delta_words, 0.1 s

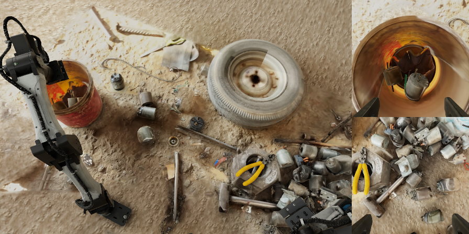R 356 745 15, 39 88 27, 58 0 -81, 94. L -443 784 498, -16 89 42, 92 -1 38, 76. Camera 1072, 0 92 40, 100 0 0

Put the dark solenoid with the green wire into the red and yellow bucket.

R right 0 tipaway 0 L right 1 up 11 near 3 tipaway 1 cw 1 tipleft 1 open 1
